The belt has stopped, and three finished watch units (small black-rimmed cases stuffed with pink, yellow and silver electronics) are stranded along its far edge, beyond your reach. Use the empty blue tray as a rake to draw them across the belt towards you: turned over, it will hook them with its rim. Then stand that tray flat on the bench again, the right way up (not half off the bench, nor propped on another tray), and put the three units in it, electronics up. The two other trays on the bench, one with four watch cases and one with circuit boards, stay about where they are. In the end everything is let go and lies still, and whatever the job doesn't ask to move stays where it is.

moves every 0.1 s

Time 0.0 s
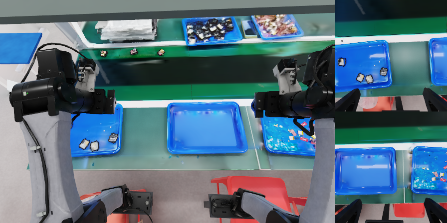C562 R569619317502587549600499498092 L438619325502588547600500496092

L512506510503500492494
L523513521506500484494
L541528530507502473483
L554535537509503466486
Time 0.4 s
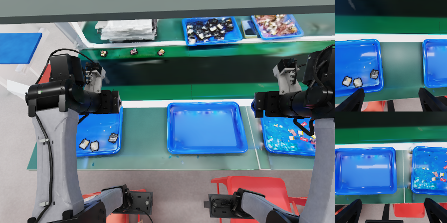C562 R569619317502587549600499498092 L442626327510589545599490497080

L561540535509504463480
L562538534509505462486
L561535530509505463480
L559533528509506464486
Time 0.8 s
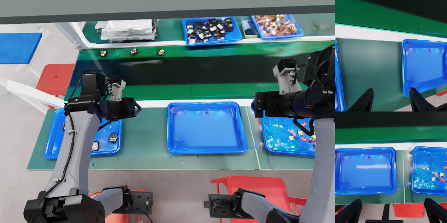C562 R569619317502587549600499498092 L460650333543580541589454497050

L556534524507506466489
L552534521504507467495
L546533515502506471500
L541532509500506474500
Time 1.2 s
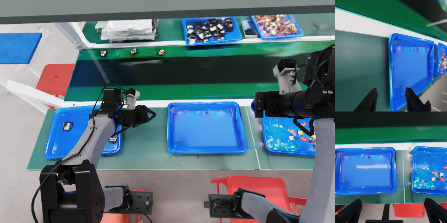C562 R569619317502587549600499498092 L474669334564568535573432498042

L532528500498505481500
L524525494495505486500
L516510497498504490500
L512500500501503493500
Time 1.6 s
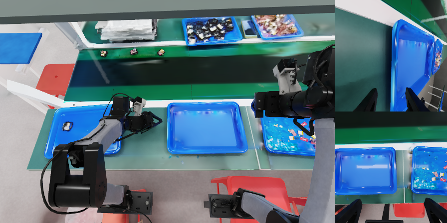C562 R569620317502587549600499498092 L479679332571564529566425503042

L509494501502503494500
L508493500502503495500
L508494499501503495500
L507495499501503495500
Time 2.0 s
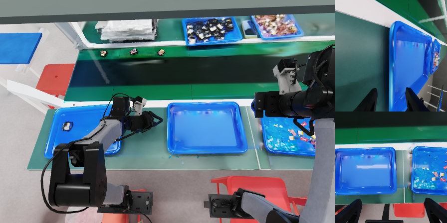C562 R569620317502587549600499498092 L480678333573562530564423501042

L506496499501502496500
L504498499500502498500
L503500499
L501501499
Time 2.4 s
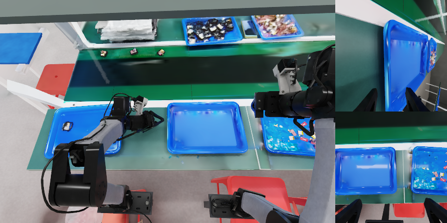C562 R569620317502587549600499498092 L482677332575559529562422499042

hold
hold
hold
L504507502500501500500
L509515505501503500500
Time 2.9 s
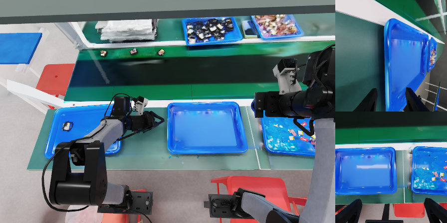C562 R569620317502587549600499498092 L482678332575559528562422500042

L516522505499505500500
L519523506498506500500
L522518509499503500500
L523512515501499499500
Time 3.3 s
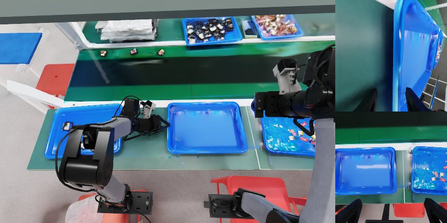C562 R569620317502587549600499498092 L489687331577561518562421501042

L523503517503497499500
L520502514502496501500
L518504507501498502500
L516505503500499503500
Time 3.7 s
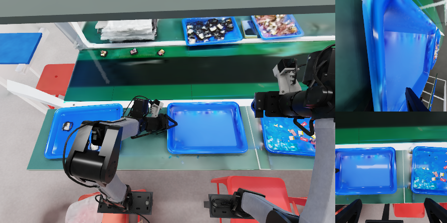C562 R569620317502587549600499498092 L497687332579559517560420498042

L509505503500498503500
L503505504500497503500
L499505504500497502460
L498505504500498502460
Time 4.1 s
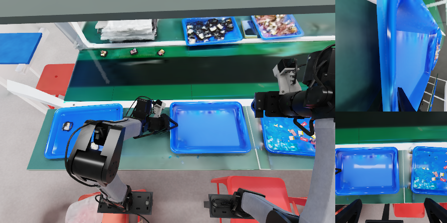C562 R569620317502587549600499498092 L499689332578560517561421500016

L499503504501498502482
L500499504502499501489
L501497503502500500489
L501496502502500499489
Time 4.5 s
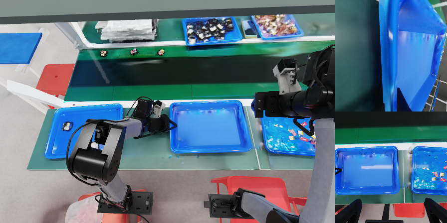C562 R569620317502587549600499498092 L498690332576562518563422501012

L500490498499500499490
L499485493496500500490
L500475497499500499490
L501465502502500499490
L502467506504500498490
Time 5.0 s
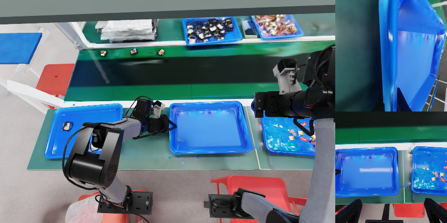C562 R569620317502587549600499498092 L498687330576563517563423502012

L503473507504500498490
L502481505
L502485503
L502485503
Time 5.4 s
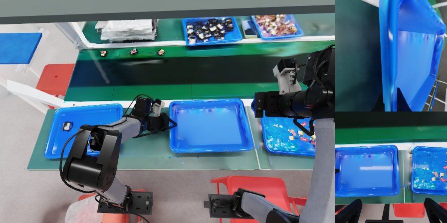C562 R569620317502587549600499498092 L498685331576562518563422502012

L502484504
L502485504
L502488504
L501494502
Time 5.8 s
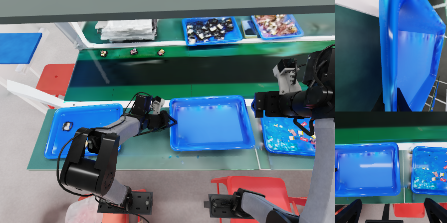C562 R569620317502587549600499498092 L498681332577561519562422500012

hold
hold
hold
hold
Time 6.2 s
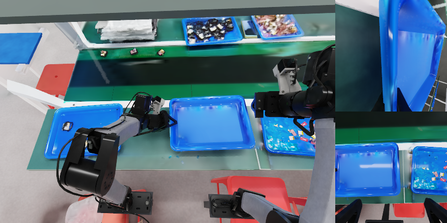C562 R569620317502587549600499498092 L498681332577561519563422500012

hold
L496490514509498502490
L491481529518495504490
L482460551532491507490
L474442570545487510490
L468428580553484512490
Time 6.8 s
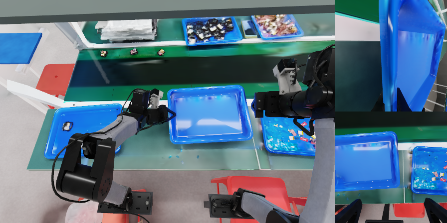C562 R569620317502587549600499498092 L496672342573558536565425486012

L463422582555482513490
L461422576555480514490
L460422572555479515490
L459421565555478516490
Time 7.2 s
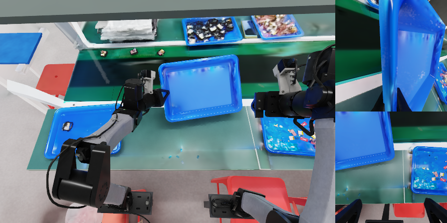C562 R569620317502587549600499498092 L489655361563541566574443465012

L458418562555477517490
L457419557555476518490
L456424552554475518490
L456435545551474519490
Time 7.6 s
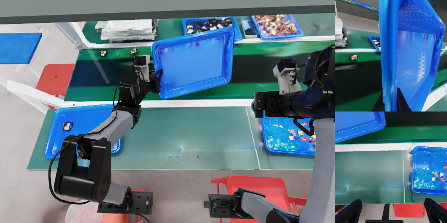C562 R569620317502587549600499498092 L483637375550514586585473455012

L455442539548473520490
L457445534546473522490
L457446530546472523490
L459452527543472525490
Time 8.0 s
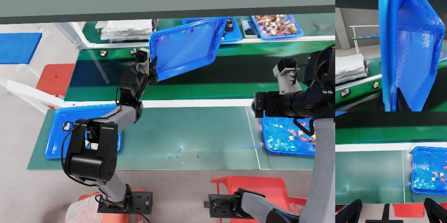C562 R569620317502587549600499498092 L478630384539494592592503461012

L460459524540472527490
L461468522534473530490
L461473522529473532490
L462472520526472535490
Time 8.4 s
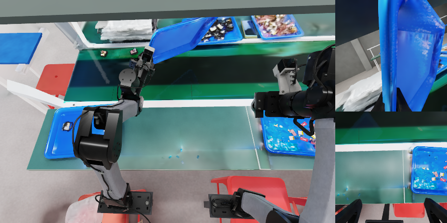C562 R569620317502587549600499498092 L474623392532477592588544481012

L463470519525472536490
L464475520520472538490
L464482521515473540490
L464490522508473541490
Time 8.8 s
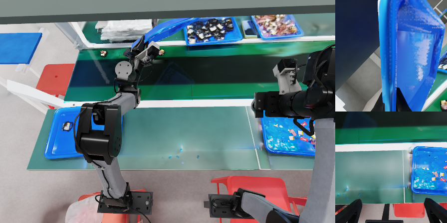C562 R569620317502587549600499498092 L470615398529470591566575504012

L465500524502473542490
L466509525497475542490
L466512524495476543490
L465510522494477540490
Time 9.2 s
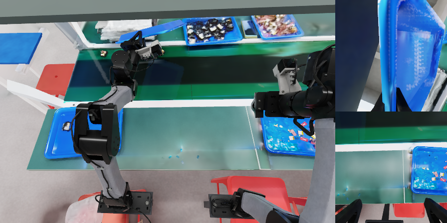C562 R569620317502587549600499498092 L467616404526483595529595510012

L464506519495478537490
L467496515499481526490
L470487511503483517490
L473485507505486509490
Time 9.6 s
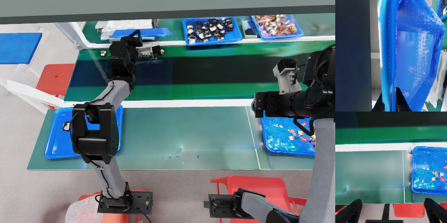C562 R569620317502587549600499498092 L465618407523493597504600506012

L475486505506487505490
L476488504506488503490
L476487504507488502490
L476486503507488501490
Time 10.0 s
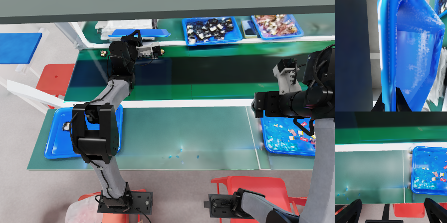C562 R569620317502587549600499498092 L464618408522495597500600505012

L476485503508488501490
L477485503507489501490
L482486502507491500490
L488489502506494500490
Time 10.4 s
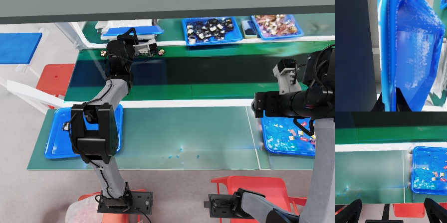C562 R569620317502587549600499498092 L459616409515492599499600509012

L495493501505497500490
L500498501
L501502501
L502505501
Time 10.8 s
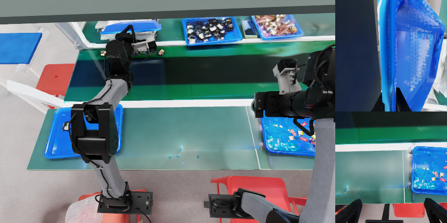C562 R569620317502587549600499498092 L458613409512487598498599513012

L502506501
L502504501
L502503500
L502502500
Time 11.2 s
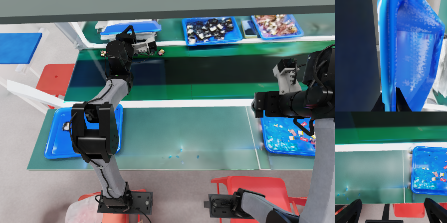C562 R569620317502587549600499498092 L458614409512488598498599513012

L502502500
L502502500
L502502500
L506513505494502500490
L511525511488504499490
L512530516487505499490
L512534518488506499490
L510537515490505499490
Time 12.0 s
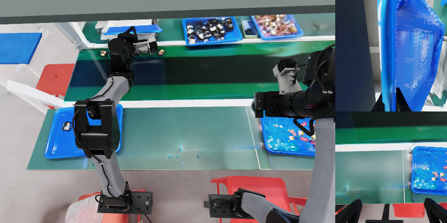C562 R569620317502587549600499498092 L459619413514494599498600507012

L508538511492504499490
L506539506493503499490
L505538503494503499490
L505541500493503499490
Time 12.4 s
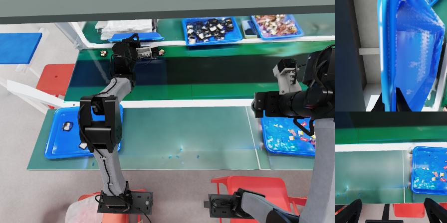C562 R569620317502587549600499498092 L460630416515500599498600500012

L505547498492502498490
L505548496490502498490
L504549496488502498490
L504545490486502498490
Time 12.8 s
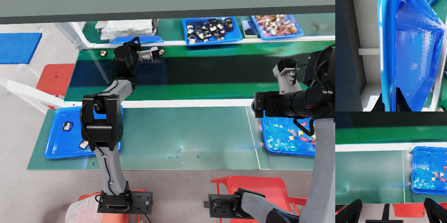C562 R569620317502587549600499498092 L460634416516500599498600501012

L504542484486502498490
L505541478485502498490
L505537473484502498490
L505533465482501498490
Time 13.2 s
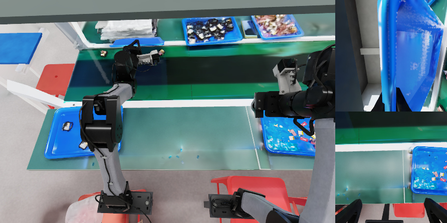C562 R569620317502587549600499498092 L460635412516498599498600502012

L505532460481501498490
L504531450481496499490
L503526442482490499490
L509524434484485499490
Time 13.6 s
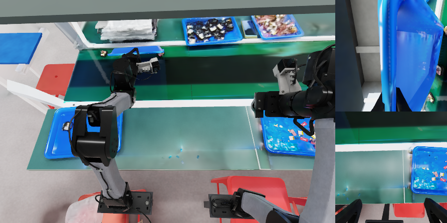C562 R569620317502587549600499498092 L460635401513503599499600497012

L512526432485481500490
L517528432486481500490
L519529432487483501490
L518530431488487502490
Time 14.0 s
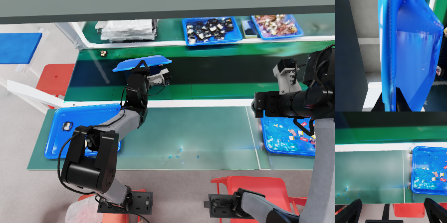C562 R569620317502587549600499498092 L469634379499505600499600495012

L516530429488490503490
L511531428489493503490
L508532428490495504490
L508534437490499504490
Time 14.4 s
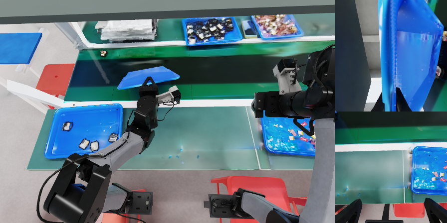C562 R569620317502587549600499498092 L476634358497505600499600495012

L509535446490502504490
L505522466494501502490
L500510481497500500490
L496508494493500503490
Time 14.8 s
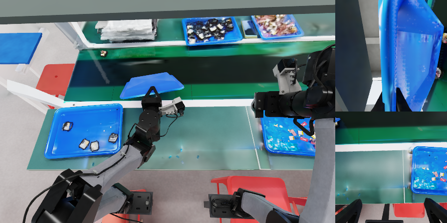C562 R569620317502587549600499498092 L479635350500504600499600496012

L496506499488501505490
L495487508489501504490
L494471515490501503490
L490457517497500500490
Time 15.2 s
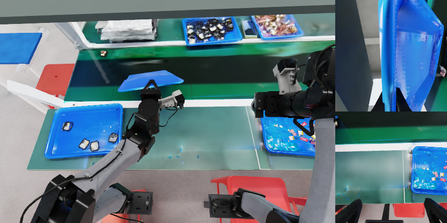C562 R569620317502587549600499498092 L479627354499508600497600492012

L489449515502499498490
L492468507
L496488500
L498504497496502501490
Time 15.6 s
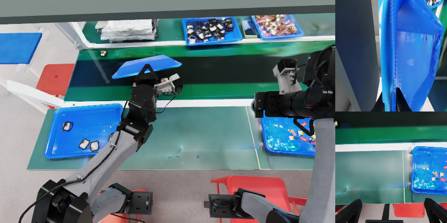C562 R569620317502587549600499498092 L477615358497502600500600498012

L499509496495502501490
L498506496496501501490
L498505496496501501490
L498503496
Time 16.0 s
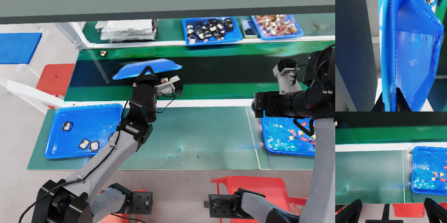C562 R569620317502587549600499498092 L477617358498506600499600494012

L498500496
L498496496
L499496498
L499498499
